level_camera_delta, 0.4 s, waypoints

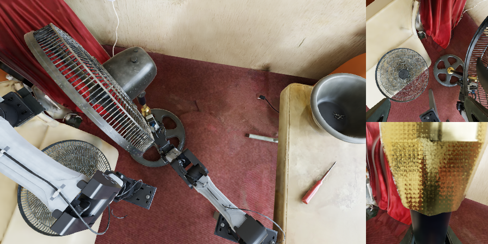R -184 988 382, -47 2 88, 88 2 47, 32. L -428 488 193, -33 87 37, 75 0 66, 92. Camera 799, 0 94 34, 100 0 0

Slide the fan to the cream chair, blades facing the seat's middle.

R484471499505508506469 L500500500500501500500
